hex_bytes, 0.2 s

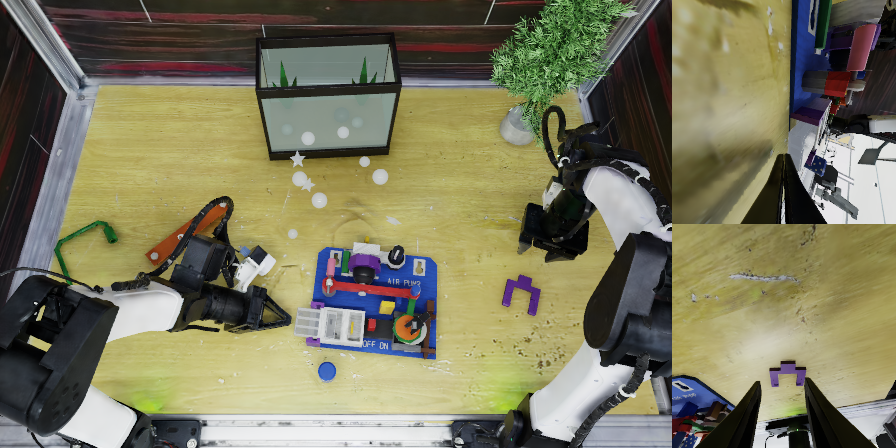R 368 793 310, -3 99 -13, 94 -2 -34, 45. L -83 835 195, 83 54 -9, 54 -84 -6, 0. Camera 857, 1 91 42, 100 -1 0

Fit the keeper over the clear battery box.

82381485D7FC7AD8107E67FF805805800800800FFF
